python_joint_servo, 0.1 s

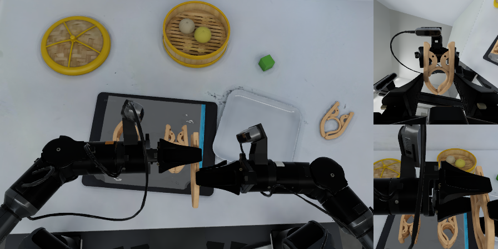R joints 28 52 -39 96 60 -26, 114 -30 337, -1 100 1, 24 1 -97, 68. L joints -36 64 -50 -94 54 26, 150 -15 346, 2 -100 -4, 23 5 -97, 63. Camera 3 26 901, 34 -6 -94, -3 -100 5
right.servo_j([0.490, 0.907, -0.686, 1.674, 1.045, -0.446])
right.gripper.move(0.068)
left.servo_j([-0.634, 1.121, -0.866, -1.641, 0.937, 0.456])
left.gripper.move(0.063)

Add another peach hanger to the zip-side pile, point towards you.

right.servo_j([0.489, 0.907, -0.688, 1.672, 1.045, -0.446])
right.gripper.move(0.064)
left.servo_j([-0.634, 1.121, -0.866, -1.643, 0.937, 0.460])
left.gripper.move(0.058)
